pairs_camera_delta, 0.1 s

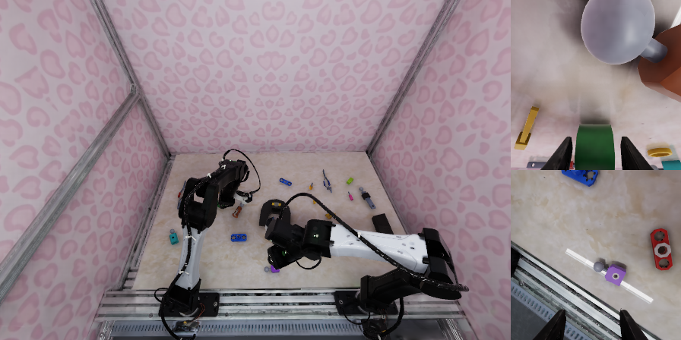R 70 295 715, -33 53 78, 86 -19 48, 46. L -151 153 989, -36 62 69, 4 75 -66, 43. Camera 872, -1 -66 -75

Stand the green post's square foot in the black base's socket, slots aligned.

R: position x=+0 y=+0 z=+0 rotation rx=+0.0 ry=+0.0 rz=-0.1 grip=-1 | L: position x=-5 y=+3 z=+4 rotation rx=-0.5 ry=+0.2 rz=+0.2 grip=+1
